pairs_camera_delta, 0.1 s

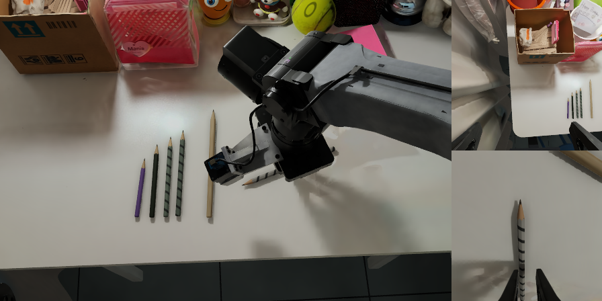R 87 10 718, 4 34 94, -37 -87 33, 21. L -326 -114 493, 8 -13 99, 100 1 -8, 94. Camera 709, -6 -35 -93

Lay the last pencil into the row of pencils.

R: position x=+4 y=+8 z=+13 rotation rx=-1.1 ry=+1.1 rz=-0.3 grip=+1 | L: grip=+1
